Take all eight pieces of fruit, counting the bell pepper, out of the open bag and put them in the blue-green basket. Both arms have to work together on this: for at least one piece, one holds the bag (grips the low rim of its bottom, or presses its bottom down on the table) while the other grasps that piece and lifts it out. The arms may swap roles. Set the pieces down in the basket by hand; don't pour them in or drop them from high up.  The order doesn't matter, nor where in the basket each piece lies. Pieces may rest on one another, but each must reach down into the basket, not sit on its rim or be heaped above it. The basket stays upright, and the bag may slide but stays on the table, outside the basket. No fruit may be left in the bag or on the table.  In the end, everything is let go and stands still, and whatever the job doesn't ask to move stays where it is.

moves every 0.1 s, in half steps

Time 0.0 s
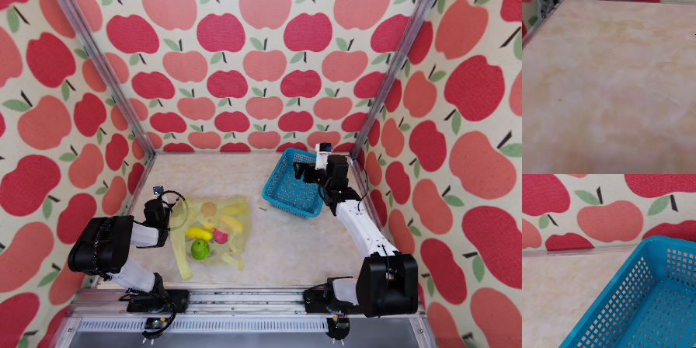C551 R544652388468536588593529522094 L396701379479540589598505521094

R488506498498494498487 L504498488494498499460
R476510496496486497487 L510494477488496496460
R461518492493474493492 L515486460479492494467
R445524489489462490500 L523478449471490491487
R437520488488454486500 L523486443461486488493
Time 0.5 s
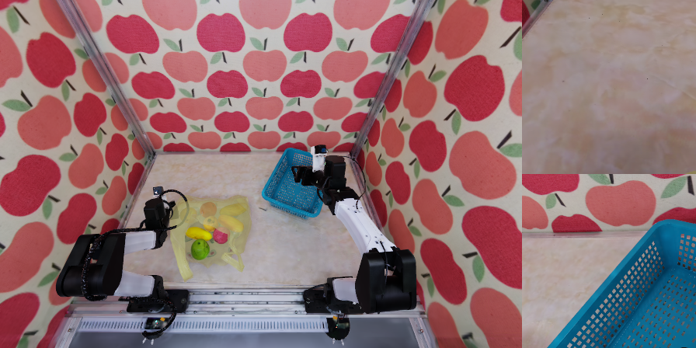C551 R540657387461542582592527529081 L398698373477549584597505523043

R435508489492448487500 L520494442452484486500
R437498488494446485500 L516504440446482483500
R440502484494444485500 L515508432442480482500
R440506482492444485500 L516508428442480482500
R442510480493444483500 L518504426442480482500
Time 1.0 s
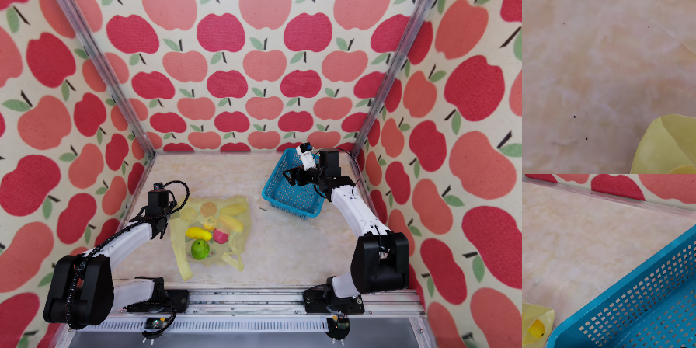C551 R530659387444552565582522554081 L402696365477572565595503530043

R443512477493442483500 L517498424444480481500
R445512475493442483500 L517496424446480481500
R450514474493442483500 L521506420445482479500
R450514472493444483500 L526516417443484477500
R450516470493444483500 L527526419445484475500
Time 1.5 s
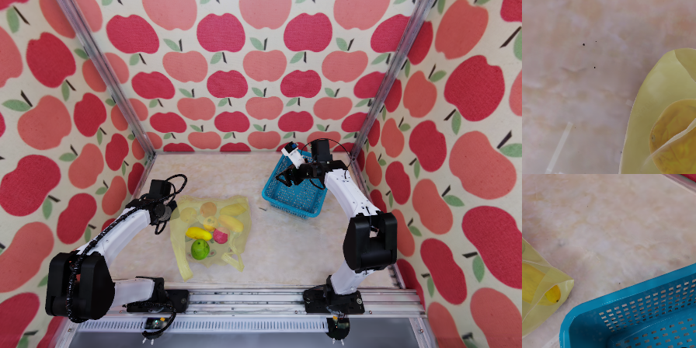C551 R521662387434561543563514576081 L405695355481590539592502540043

R451516468493444483500 L526532425449486476500
R453518466493444481500 L522536441459488479500
R455520464493444481500 L517534456466490482500
R457520463493444481500 L513526472476492486500
R459522463493444481500 L509518481482492489500
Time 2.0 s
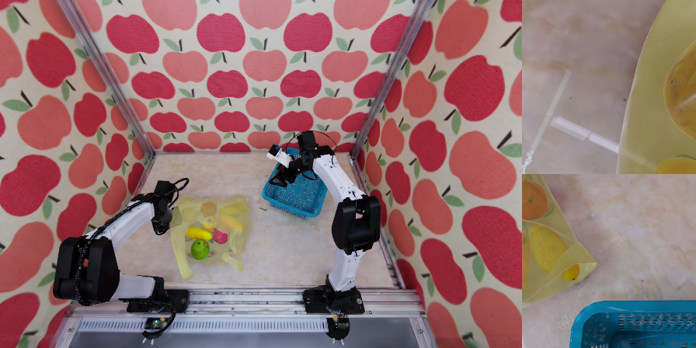C551 R512665385433571522538507592081 L409703348489598518590502544043

R460524461495446481500 L504508488487494492500
R462526461495446479500 L504500490491494494500
R464530460495448479500 L501494492495496495500
R465532464498448477500 L501492492497496495500
R466538462498450475500 L499492492496496497500
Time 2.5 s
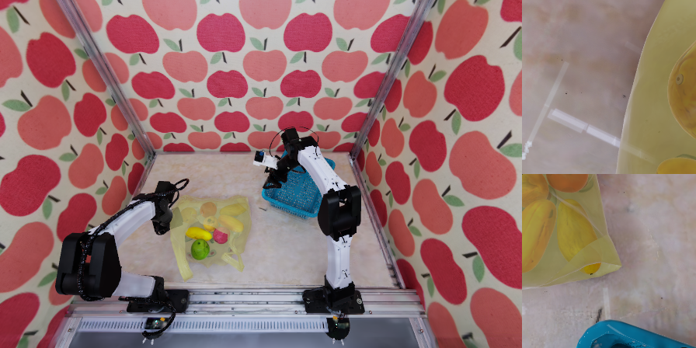C551 R502670383437578504507501600081 L409705347491598516589501545043

R464540462500450476500 L499490492496496497500
R464544462500452476500 L499490492
R467544464500458478500 L499490492
R481538469497468483500 L499492492
R486534471494478487500 L499490492
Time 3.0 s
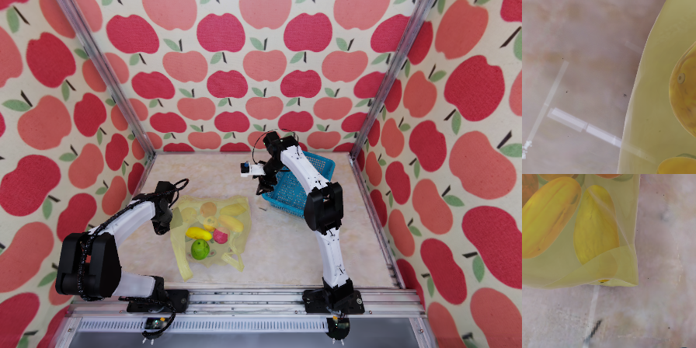C551 R493677380447584493481495598081 L409705347491598515589501545043

R492528474493486491500 L501490494
R489524478493492493500 L501490496
R489524480493494495500 L501490496
R493524481491496494500 L501492496
R495528481489498494500 L501492496
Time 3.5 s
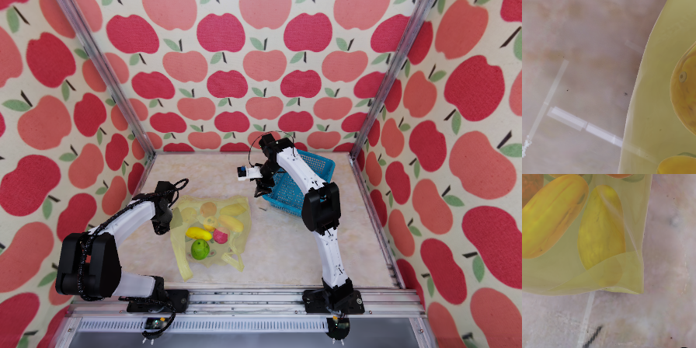C551 R490678378449585493476494597081 L409704347491598515589501545043

R497530481489498494500 L501492496
R493534481489498494500 L501492496
R493536479487498494500 L501492496
R495530481489500494500 L501492496
R499526482487500496500 L501492496
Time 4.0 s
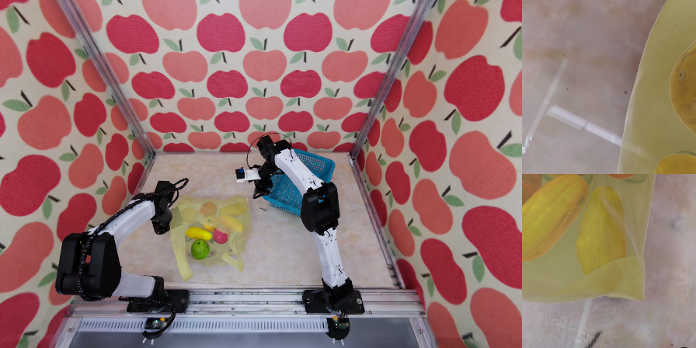C551 R489681378449586492475494597081 L409704346491599514589501546043

R503524482487500496500 L499494496
R503520482487500496500 L498496498
R503520482487500496500
R503520482487502496500
R503520482487500496500
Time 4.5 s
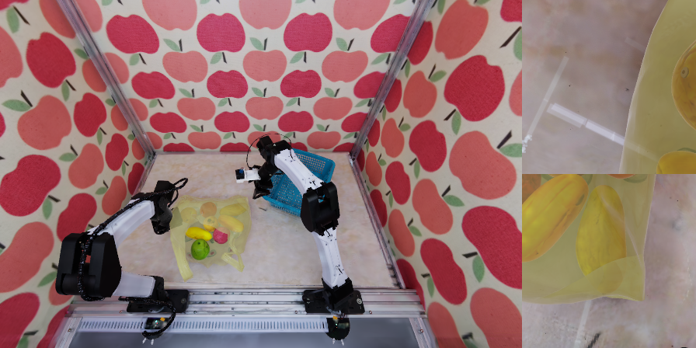C551 R489681378449586493475493597081 L409704346491599514589501546043

R503518482487500496500
R503518480487500496500
R503518480487500496500
R503518480487500496500
R503518480487500496500
R503518480487500496500
R503516482488502496500
R503512484490500496500
R502506486492500497500
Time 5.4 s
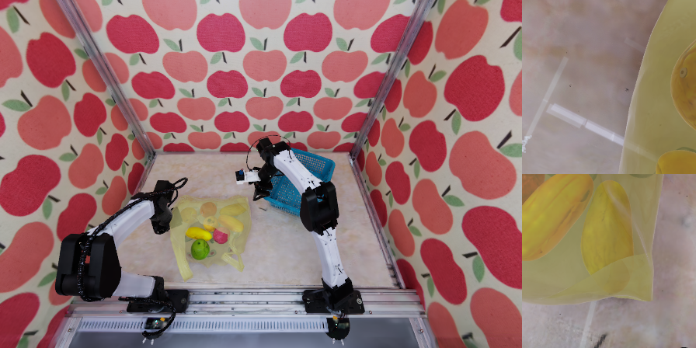C551 R489683377450586490475497597081 L409703346491599514589501546043

R502502490
R501500492
R501498494
R501498494
R499498494
R499498496
R499498496
R501498496
R501496496
R501496496
R501496496 L501504504
R501496496 L499508508
R501496496 L498510512
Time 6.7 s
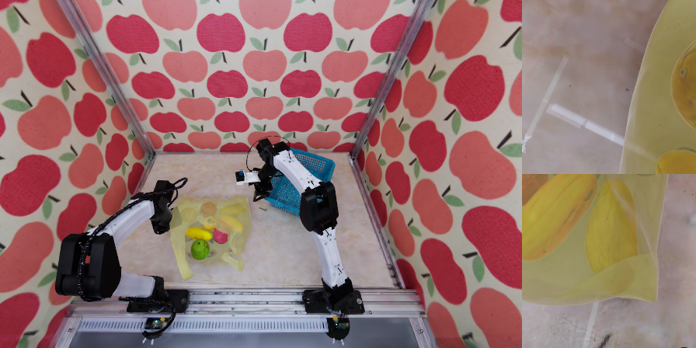C551 R489684377451586489475498597081 L409703346491599514589501546043

R501496496 L500514514
R499496496 L499520518
R498496498 L499522516
R498496500 L499524516
R498496502 L500524514
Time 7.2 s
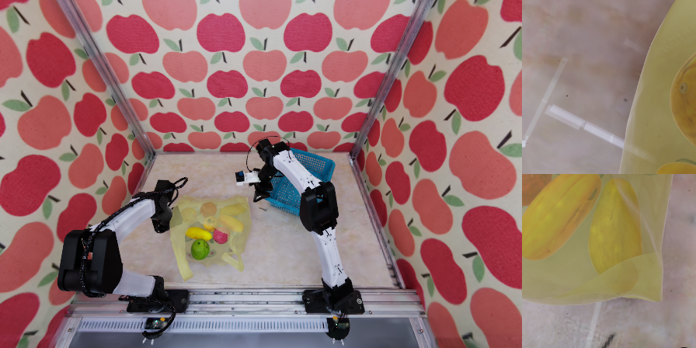C551 R489684376451586488475499597081 L409705348491599514588501547043

R498496502 L500524512
R498496502 L501528508
R498494502 L499532504
R498494502 L500532500
R498494502 L501536496
